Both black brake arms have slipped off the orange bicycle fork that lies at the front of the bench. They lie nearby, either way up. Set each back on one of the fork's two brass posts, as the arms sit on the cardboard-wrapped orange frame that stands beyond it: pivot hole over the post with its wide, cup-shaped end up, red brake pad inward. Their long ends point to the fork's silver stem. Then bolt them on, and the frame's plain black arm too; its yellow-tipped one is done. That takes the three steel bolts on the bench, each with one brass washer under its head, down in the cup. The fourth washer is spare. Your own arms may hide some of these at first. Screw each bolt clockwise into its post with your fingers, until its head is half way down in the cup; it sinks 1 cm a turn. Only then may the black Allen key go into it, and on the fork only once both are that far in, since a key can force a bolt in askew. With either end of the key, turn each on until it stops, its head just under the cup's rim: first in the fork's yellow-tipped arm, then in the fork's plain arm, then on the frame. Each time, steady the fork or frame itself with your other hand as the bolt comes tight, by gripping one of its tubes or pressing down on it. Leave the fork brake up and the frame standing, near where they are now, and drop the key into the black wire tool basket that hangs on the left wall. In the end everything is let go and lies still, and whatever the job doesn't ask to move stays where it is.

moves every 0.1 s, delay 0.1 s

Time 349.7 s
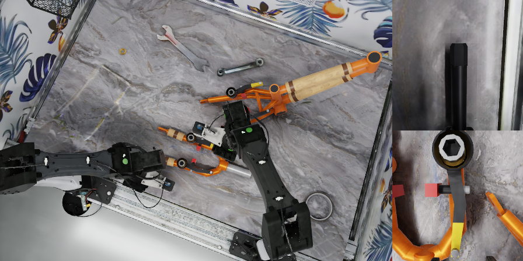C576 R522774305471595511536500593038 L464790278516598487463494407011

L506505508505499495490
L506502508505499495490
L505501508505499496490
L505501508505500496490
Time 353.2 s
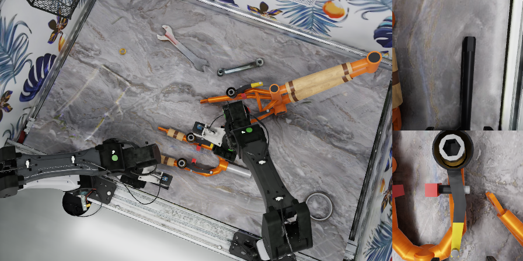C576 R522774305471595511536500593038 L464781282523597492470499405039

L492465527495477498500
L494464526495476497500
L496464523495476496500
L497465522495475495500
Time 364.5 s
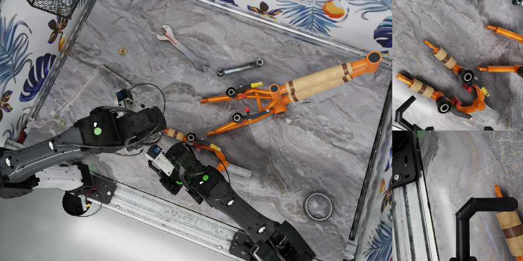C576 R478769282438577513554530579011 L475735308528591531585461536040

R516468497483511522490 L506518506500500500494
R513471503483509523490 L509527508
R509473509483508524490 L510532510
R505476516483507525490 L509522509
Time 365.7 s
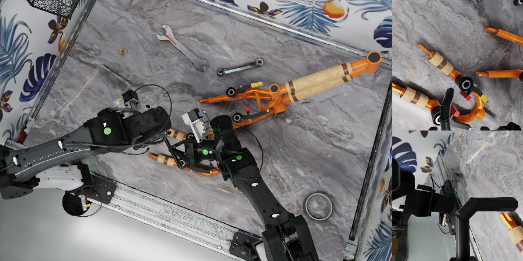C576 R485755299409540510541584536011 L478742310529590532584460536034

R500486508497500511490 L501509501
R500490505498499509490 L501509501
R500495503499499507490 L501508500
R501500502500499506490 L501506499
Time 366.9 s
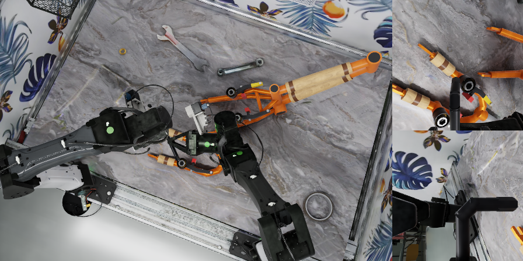C576 R484753303405530511531590530011 L478744311528591531585461535034

R503502496
R503502496
R503502496
R503502495
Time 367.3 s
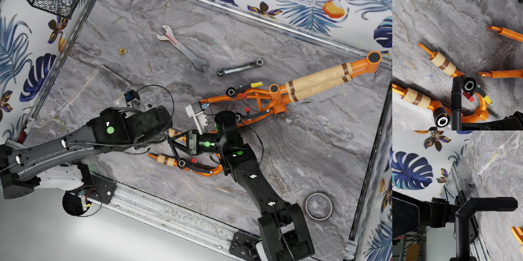C576 R484753303405529511531590530011 L478744311528591531585461535034

R503502495
R503501496
R503499497
R503500498
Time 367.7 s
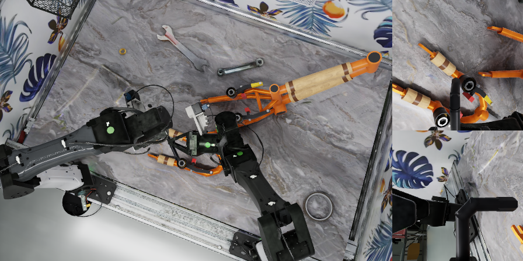C576 R485753303405529510531590530011 L478744311528591531585461535034

R503500498
R502500498
R502500497
R502500497
R502500497
R502500497
R502500497
R502500498
R501499499
R501498500
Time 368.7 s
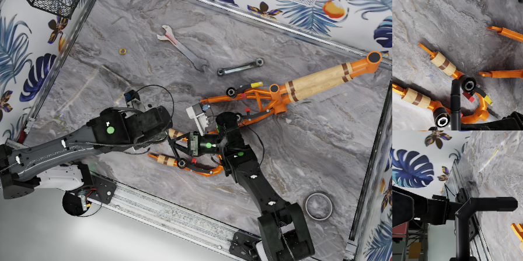C576 R485754302405528509530591530011 L478744311528591531585461535034

hold
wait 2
L501504501
L501507502
L503514504
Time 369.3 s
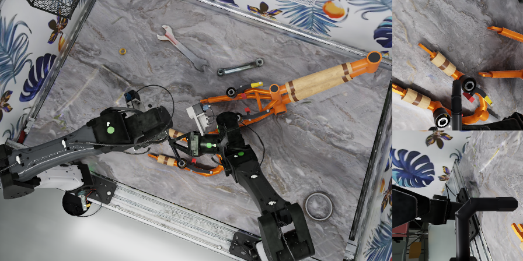C576 R485754302404528509529591530011 L478745311528591531585462535034

L505516505
L506514505
L508511504
L508507504500501497500
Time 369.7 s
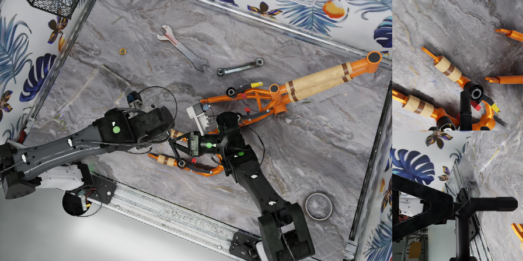C576 R485754302404528509529591530011 L478751312526591531586463536034

L507507503
L506506503
L506505502
L506506502
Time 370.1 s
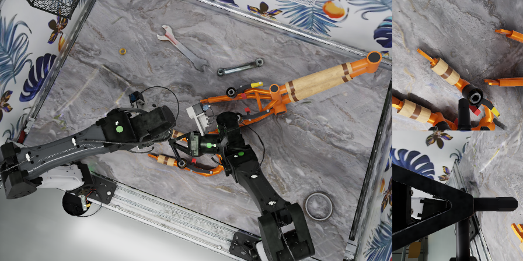C576 R485754302404528509529591531011 L479753313527591531585462536034

L505506503
L504505502
L503502501
L503500500
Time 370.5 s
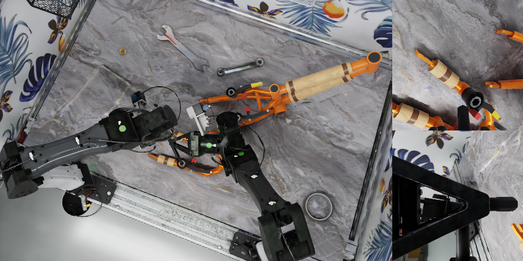C576 R485754302404528509529591531011 L480755314528591530585462536034

L502499500
hold
hold
L501499499500501500466
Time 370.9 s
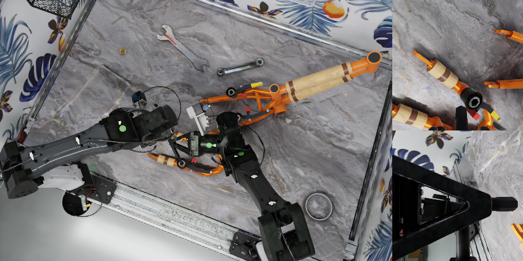C576 R485754302404528509529591531011 L481755314528591531585462536034

L501499499500501500466
L501499499500500500487
L500500499500500500489
L500500499500500500489
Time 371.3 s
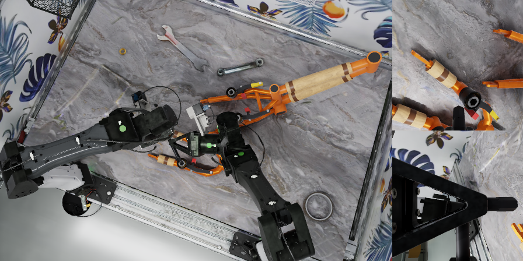C576 R485754302404528509529591531011 L481755314529591531585461535011

L500500499500500500489
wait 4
R500499500500501500522
R500499500500501500522
R500499500500501500518
hold
hold
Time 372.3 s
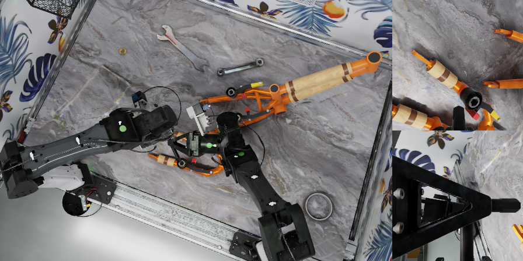C576 R485753302404527509529590532031 L481756314529591531585461536011

hold
R506500499
R512498499
R523495497500500499500
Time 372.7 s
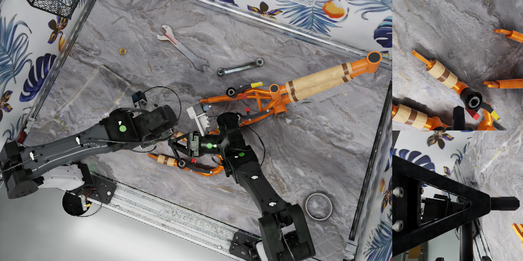C576 R485753302404527509529591531031 L481756314529591531585461536011

R531495494
R535500488503495495521
R535505483506492492521
R533511479510489488511
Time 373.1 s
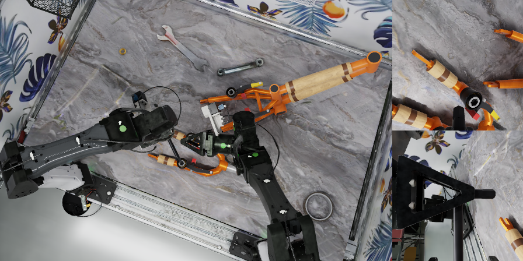C576 R497751303405530514533589533046 L481756314529591531585461536011

R533513476514487486500
R534515473517486484500 L505499500497498501490
R535517472518486483500 L510499499494495501490
R536518473518486481500 L521498498489490502490
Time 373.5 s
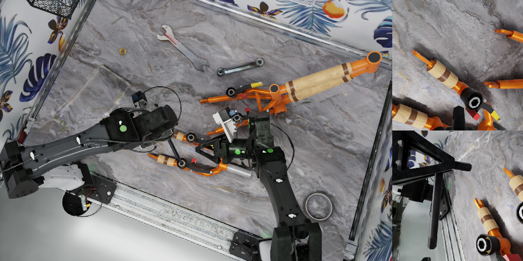C576 R507755299409539511540580546052 L481756314528591530585462536011

R537518474518486481500 L528497495485486502490
R538517475519486480500 L532497493482483503490
R538516475519486480500 L531499490479481503490
R537517474518485480500 L526503488479482505490
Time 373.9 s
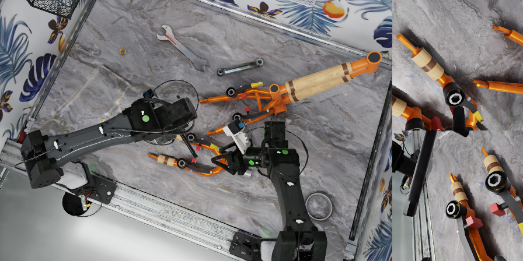C576 R521760294417554513548558566052 L491755315522595522580469552011

R537520472516485481500 L521507487480483506490
R537523470514486481500 L511516488484488509490
R537524469514486481500 L503524489487492510490
R536522470514486481500 L497520490491496508490
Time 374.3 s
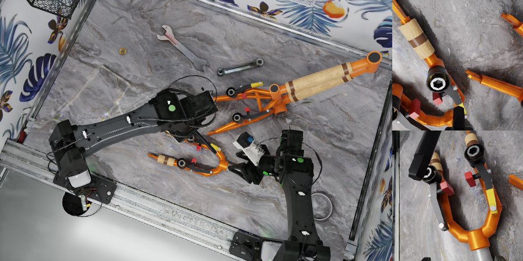C576 R533764289427566520550531581052 L500758315515598510572482567011

R535521472514485481500 L497511491493498505490
R535521472514485482500 L498502493496499503490
R532520473512486483500 L498501494496499502490
R521515477508488487500 L498501494497500502490
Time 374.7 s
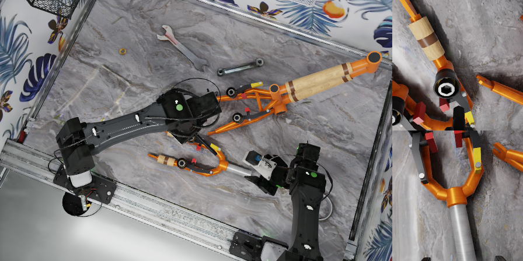C576 R545769285438574527547507588052 L500761314511599507571488570011

R513516481506488490500 L499501495497500502490
R508518485504490492500 L499501495497500502490
R505518487502492494500 L499501495497500502490
R500515492500495497500 L499501495497500502490
